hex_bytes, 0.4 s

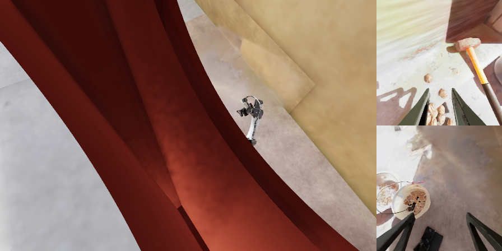R 470 1522 897, -42 69 58, 82 1 58, 93. L 80 1658 232, -75 67 1, -1 -3 100, 41. Camera 1904, 0 90 43, 100 0 0

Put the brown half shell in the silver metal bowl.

8008008008008008000007E27339A08277F47E68E2
